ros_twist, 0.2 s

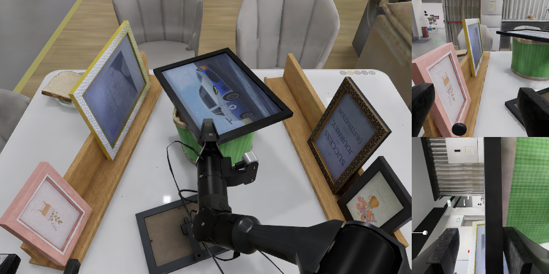R 463 4 199, 100 3 3, 3 1 -100, 42. L 183 282 186, 100 -5 -6, -6 -100 -6, 83. Camera 3 6 706, 67 1 -75, 0 -100 -1

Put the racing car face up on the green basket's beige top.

right_twist: {linear: {x: -0.002, y: 0.004, z: 0.003}, angular: {x: 0.00, y: -0.02, z: 0.03}}
right_gripper: {position: 0.053}
left_twist: {linear: {x: 0.000, y: 0.000, z: 0.000}, angular: {x: 0.00, y: 0.00, z: 0.00}}
left_gripper: {position: 0.083}
